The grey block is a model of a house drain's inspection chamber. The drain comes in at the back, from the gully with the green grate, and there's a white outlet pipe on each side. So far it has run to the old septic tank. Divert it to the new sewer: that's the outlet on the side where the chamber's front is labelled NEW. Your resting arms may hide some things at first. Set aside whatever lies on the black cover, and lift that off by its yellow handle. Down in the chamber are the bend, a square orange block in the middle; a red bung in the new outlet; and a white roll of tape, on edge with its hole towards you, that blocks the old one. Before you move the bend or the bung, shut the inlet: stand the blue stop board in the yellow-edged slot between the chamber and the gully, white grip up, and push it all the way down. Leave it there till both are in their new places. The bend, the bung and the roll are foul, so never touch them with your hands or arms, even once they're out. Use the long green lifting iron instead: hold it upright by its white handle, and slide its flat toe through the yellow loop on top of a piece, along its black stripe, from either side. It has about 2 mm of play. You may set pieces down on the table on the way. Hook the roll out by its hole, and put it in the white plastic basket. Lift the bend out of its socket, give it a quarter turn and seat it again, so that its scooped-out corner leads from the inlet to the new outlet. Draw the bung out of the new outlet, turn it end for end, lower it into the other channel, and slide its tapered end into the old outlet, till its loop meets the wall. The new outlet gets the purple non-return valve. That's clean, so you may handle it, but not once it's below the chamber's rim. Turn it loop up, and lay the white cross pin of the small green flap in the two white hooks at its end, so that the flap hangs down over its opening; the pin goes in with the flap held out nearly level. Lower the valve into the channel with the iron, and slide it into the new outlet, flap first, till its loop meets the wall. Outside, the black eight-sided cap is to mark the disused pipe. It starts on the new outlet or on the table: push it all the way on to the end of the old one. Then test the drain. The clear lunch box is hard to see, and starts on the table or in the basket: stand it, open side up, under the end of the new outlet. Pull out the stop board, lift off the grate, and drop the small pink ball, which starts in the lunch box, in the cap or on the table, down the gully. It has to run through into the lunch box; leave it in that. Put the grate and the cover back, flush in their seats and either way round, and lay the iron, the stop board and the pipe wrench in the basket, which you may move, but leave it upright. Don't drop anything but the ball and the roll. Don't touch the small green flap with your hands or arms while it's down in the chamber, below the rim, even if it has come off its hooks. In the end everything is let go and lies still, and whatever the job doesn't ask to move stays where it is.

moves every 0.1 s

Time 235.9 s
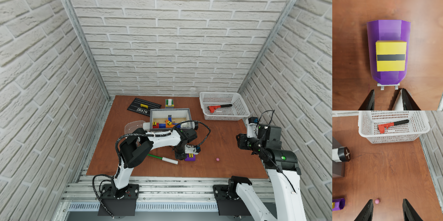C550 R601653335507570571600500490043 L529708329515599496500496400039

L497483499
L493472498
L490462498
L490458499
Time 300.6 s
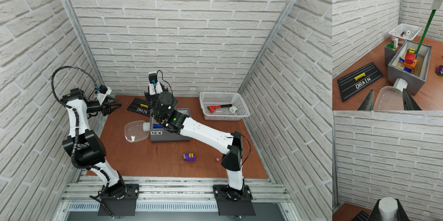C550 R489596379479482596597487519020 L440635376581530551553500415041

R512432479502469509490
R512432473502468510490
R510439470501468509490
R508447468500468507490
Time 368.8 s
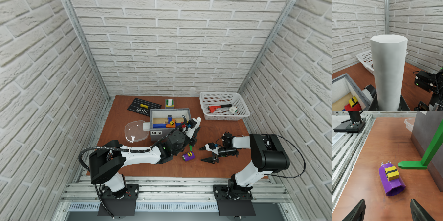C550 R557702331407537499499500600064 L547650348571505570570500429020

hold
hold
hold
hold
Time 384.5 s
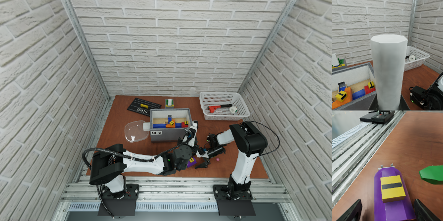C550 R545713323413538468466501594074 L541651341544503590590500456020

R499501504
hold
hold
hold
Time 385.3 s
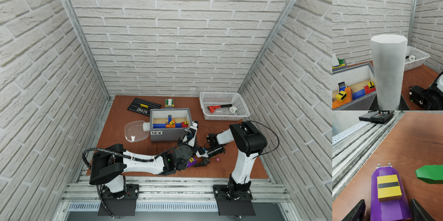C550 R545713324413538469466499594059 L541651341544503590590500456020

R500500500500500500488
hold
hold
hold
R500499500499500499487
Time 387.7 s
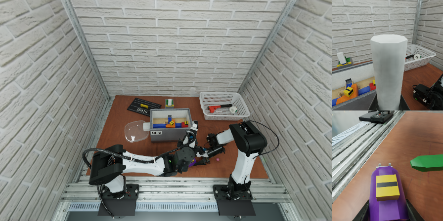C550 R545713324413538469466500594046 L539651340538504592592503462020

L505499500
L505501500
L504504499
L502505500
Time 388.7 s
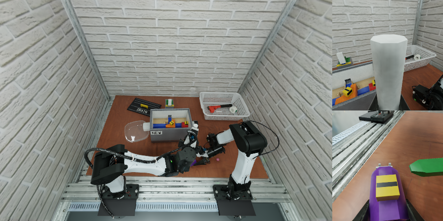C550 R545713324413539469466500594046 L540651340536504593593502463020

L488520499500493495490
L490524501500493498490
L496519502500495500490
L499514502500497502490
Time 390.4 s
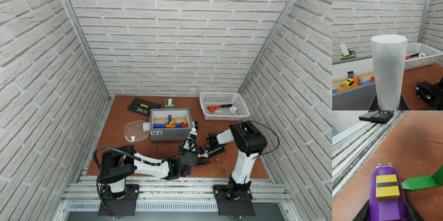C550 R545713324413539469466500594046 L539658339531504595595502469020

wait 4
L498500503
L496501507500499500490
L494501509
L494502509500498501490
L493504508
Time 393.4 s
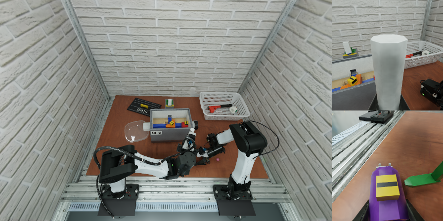C550 R545713324413539469466500594046 L538660340529505596596504471020

L503497498
L502498498
L502499499
hold
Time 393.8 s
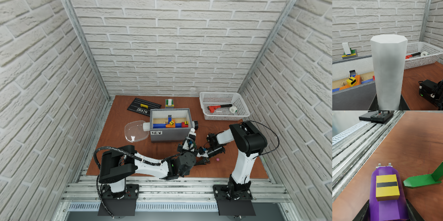C550 R545713324413539469466500594046 L538660340530504595595503470020

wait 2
L502501498499501500490
L503501496499502501490
L506499493500503500490
L508498491500503500490
L509498490500503499490
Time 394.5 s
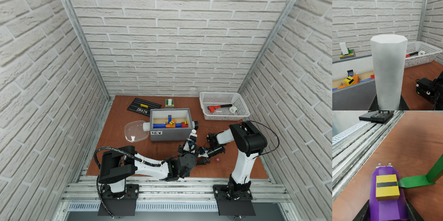C550 R545713324413539469466500594046 L539660338532504595595504468020

L509499490500503500490
L510500488499504500490
L511501486499505500490
L513502484499505500490
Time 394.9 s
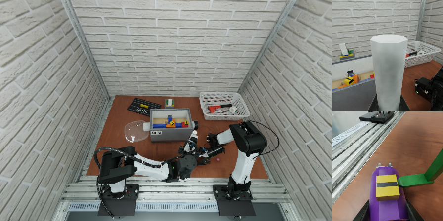C550 R545713324413539468466501594046 L540659336532504595594505467020

L514502482499506499490
R499500502 L515503481498507499490
R499500503 L515503481498508499490
R499500503 L515504483498508498490
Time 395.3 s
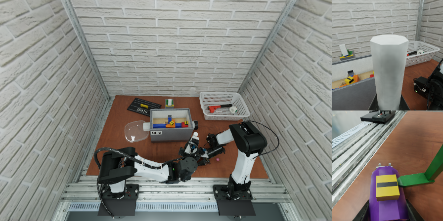C550 R545713323414539467465502594046 L540659334533503594594507467020

R500500503 L515504485498507498490
R500500503 L514504487497507497490
R500500503 L513505488497507497490
R499500503 L513505488497507497490
R500500503 L514505488497507497490
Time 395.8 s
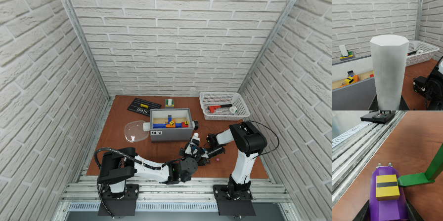C550 R545713323414539467465502594046 L541659333533503594594508467020

R500500503 L513505488497507497490
R499500503 L512505489497507497490
R499500503 L512505490497506496490
R500500503 L511505491497506496490
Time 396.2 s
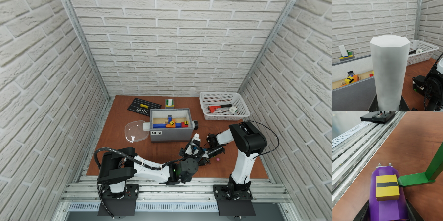C550 R545713323414539467465502594046 L541659333533504594594509466020

R500500503 L511505491497506496490
R499500503 L511505492497506495490
R499500503 L511505492497506495490
R500500503 L511505492497506495490
R500499502 L511505492497506496490
R500499502 L511505492497506496490
R500500502 L511505492497506495490
R500500502 L511505492497506495490
R500499502 L511505492497506495490
R500499502 L511505492497506495490
R500500502 L511505492497506495490
L511505492497506495490
L511505492497506495490
L511505492497506495490
L511505492497506495490
L511505492497506495490
L511505492497506495490
L511505493497506495490
L511505492497506495490
L511505492497506495490
R500499502 L511505493497506495490
L511505493497506495490
L511505493497506496490
L511505493497506495490
L511505492497506495490
L506505496497505495490
L501505500497504496490
L500505503497503496490
L499505505497502496490
L498505507497502496490
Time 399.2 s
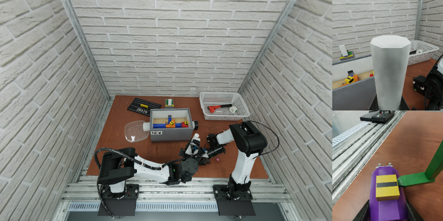C550 R545713323414539468466501594046 L541659333533504594594508467020

L497505509497501496490
L498505508498502497490
L498505506498502497490
R499500497 L499505504498502498490
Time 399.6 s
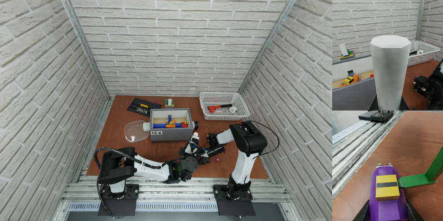C550 R545713324413539469466499594046 L541659335532504595594506467020

R499500496 L498505504498502498490
R499500497 L498504503498502498490
R499500497 L498504503498502498490
R499500497 L499504502
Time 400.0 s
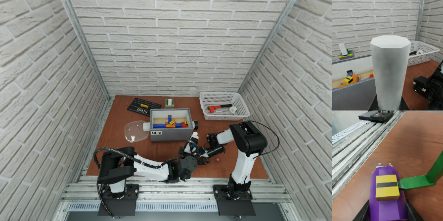C550 R545713324413539469466499594046 L540659335533504594594504467020

R500500497 L500504501
R500500498 L500503500
R500500498 L500503499
R500500498 L503503496
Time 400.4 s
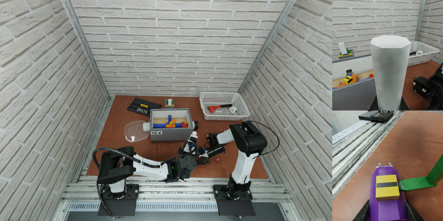C550 R545713324413539469466499594046 L540659336533504594594503466020

R500500498 L506503493500502501490
R500500498 L506503493
R500500498 L506503493
R500500498 L506503493
R500500498 L506503493
R500500498 L506503493
L506503493
R500500498 L506503493
L506503493
L506503493
L506503493
L506503493
L506503493
L506503493
L506503493
L506503493
L506503493
L506503493
L506503493
L506503493
L506503493
L506503493
L506503493
L506503493
L506503493
L506503493
L505503493
L505503493
L505503494
L505503494
L505503494
L501501498
L497500502500500501490
L494502504500499501490
L492504507500498502490
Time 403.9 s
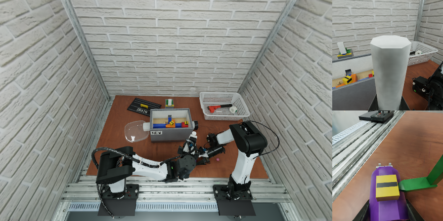C550 R545713324413539469466500594046 L539659336535505594594502465020

L492504508500497503490
L492504508501496504490
L494503506501496504490
L494502504501496505490
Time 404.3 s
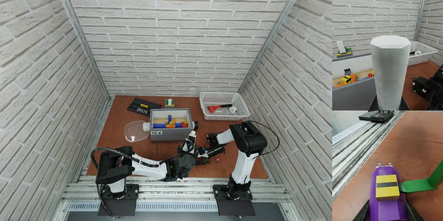C550 R545713324413539469466500594046 L539660337535505593594500465020

L494502503502496505490
L494502503502496505490
L494502503502496505490
L494502503502496505490
L494502503502496505490
L494502503501496505490
L495502503501496504490
L495502503501496504490
L496502502501497504490
L498502500501498504490
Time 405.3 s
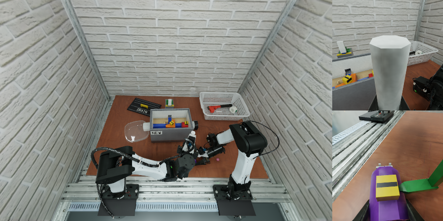C550 R545713324413539469466500594046 L539660337535505594594501465020

L500501498501499503490
L500501497
L500501498
hold
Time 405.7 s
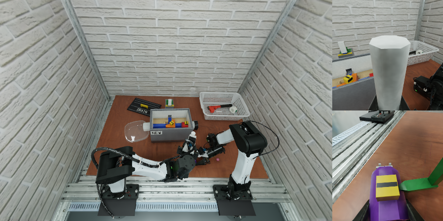C550 R545713324413539468466501594046 L539660336534505594594502466020

hold
hold
L498501504501498502490
L495501508500497501490
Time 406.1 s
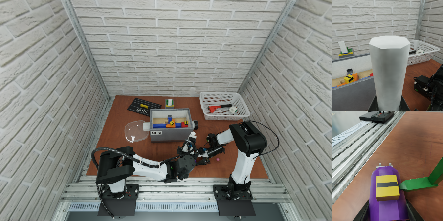C550 R545713324413539468466501594046 L539660336534505594594503466020

L494500510500496501490
L493499512500496500490
L492497509500497500490
L491496505
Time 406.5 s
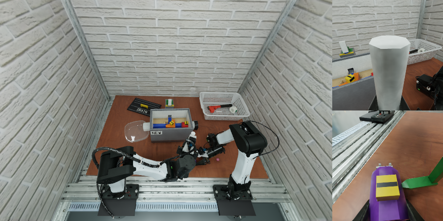C550 R545713324413539468466501594045 L538662337533506594594505467020

L492494504
L493493504500498497490
L494487506501498495490
L495485506501498494490
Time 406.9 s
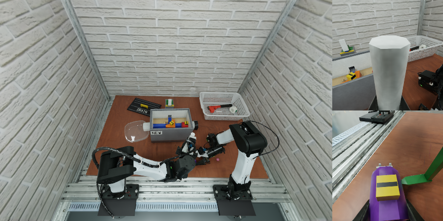C550 R545713324413538468466500594045 L538664337533508594594509466020

L494485506501498494490
L495484506501498493490
L496484504501498494490
L496485504501498494490
L499488500501499495490
L502492496501501496490
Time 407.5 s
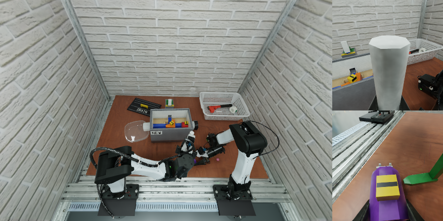C550 R545713324413538468466500594045 L537661337533506594594505467020

L503496496
L502497497
L502499498
L502499498
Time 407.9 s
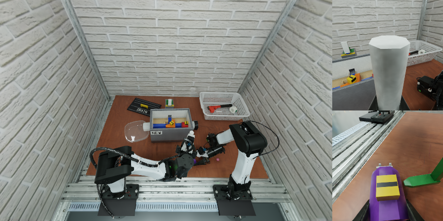C550 R545713324413538468466500594045 L537660337533505594594504467020

L502499498
L502500498
L502500498
L502500498
L501500499
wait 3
L503497498
L506494496500501498490
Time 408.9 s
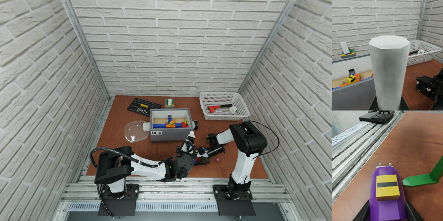C550 R545713324413538468466500594045 L537660336534505594594504466020

L508497493500502499490
L509500492
L509502491500502501490
L509502490499503500490
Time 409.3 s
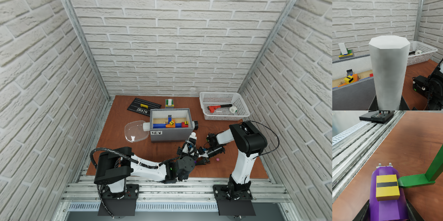C550 R545713324413539468466500594045 L539659334535504594594504465020

L510504489499504501490
L511504487499505500490
L513504484499506500490
L514504483499507500490
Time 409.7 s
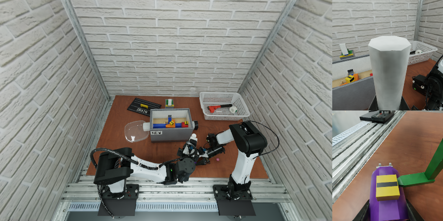C550 R545713324414539468465500594045 L539659333535504594594505465020

L515505483498507499490
L516505483498508499490
L515505485498508498490
L515505486498508498490
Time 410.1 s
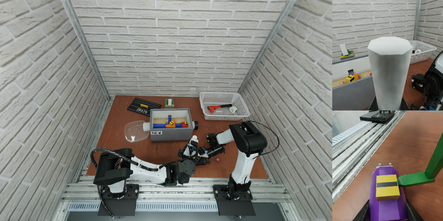C550 R545713324414539468465501594045 L539659331535504594593507465020

L515506487498508498490
L515506488497507497490
L514506488497507497490
L514506488497507497490
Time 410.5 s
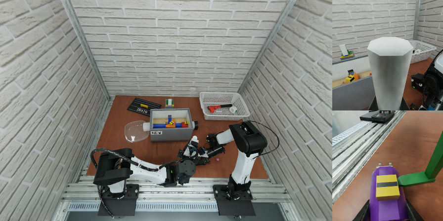C550 R545713324414539468465501594045 L539659331535504594593507465020

L514506489497507497490
L513506490497507497490
L512506492497507497490
L512505492497506496490
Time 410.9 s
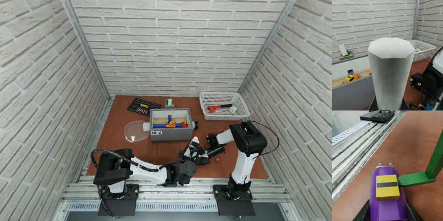C550 R545713324414539468465501594045 L540659330536504593593508464020

L512505492497506496490
L511506493497506496490
L511506493497506496490
L511506493497506496490
L511506493497506496490
L511505493497506496490
L511506493497506496490
L511506493497506496490
L511506493497506496490
L511506493497506496490
L511506493497506496490
L511506493497506496490
L511506493497506496490
L511506493497506496490
L511506493497506496490
L511506493497506496490
L511505493497506496490
L510506493497506496490
L510506493497506496490
L510506493497506496490
L510506493497506496490
L510506493497506496490
L510506493497506496490
L510506493497506496490
L505505498497505495490
L500503502497504495490
L498504505497503495490
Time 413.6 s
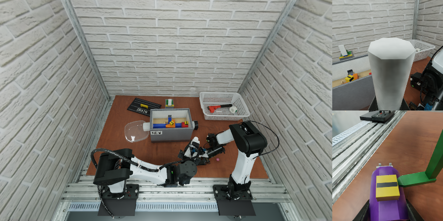C550 R545713324414539468465501594045 L540658330536504593593508464020

L497504508497502495490
L497504508498502496490
L496504508498501497490
L496504507498501497490
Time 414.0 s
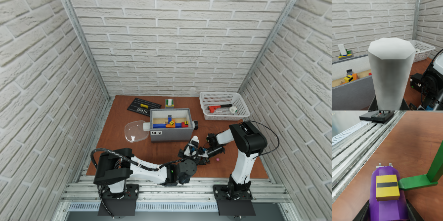C550 R545713324414539468466500594045 L540659331536504593593506464020

L496503506498501497490
L497503505499501498490
L497503504
L497503504
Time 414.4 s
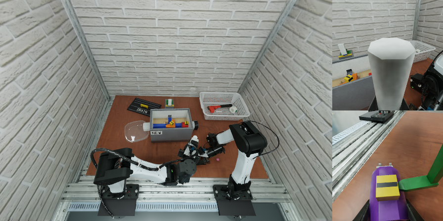C550 R545713324413539468466500594045 L540659331536504593593505464020

L497503504
L497503503
L497503502
L500503498499501500490
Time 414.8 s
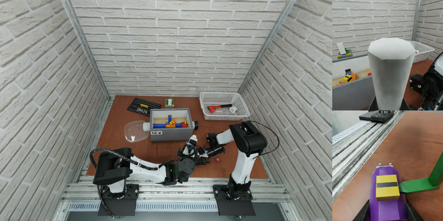C550 R545713324413539468466500594045 L539659332537504593593503463020

L503503495500502501490
L504503495
L504503495
L504503495
L504503495
L504503495
L504503495
L503503495
L503503496
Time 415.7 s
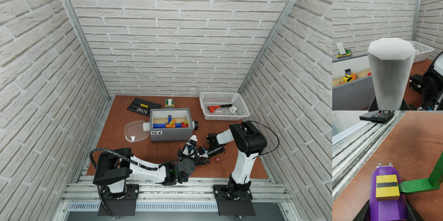C550 R545713324413539468465500594045 L539659332537504593593503463020

L503503497
L502503497
L502503498
L502503499
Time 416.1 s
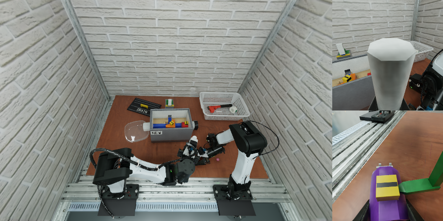C550 R545713324414539468465500594045 L540659331537504593593504462020

L501503499
L501503499
L501503499
L501503500
L501503499
L501503499
L501503500
L501503500
L501503500
L501503500
L501503500
L501503500
L501503500
L501503500
L501503500
L501503500
L501503500
L501503500
L501503500
L501503500
L501503500
L501503500
L501503500
L498501504499499499490
L494499508499498499490
L492498510499497498490
L489497513499496498490
L487500513499496499490
L486502512499497500490
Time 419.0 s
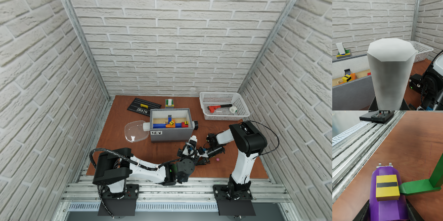C550 R545713324413539468466501594045 L539659332538504593593502462020

L488502509499497501490
L491501507500497502490
L492501507500497503490
L492501507500497503490
L492501507500497503490
L492501507500497503490
L492501507500497503490
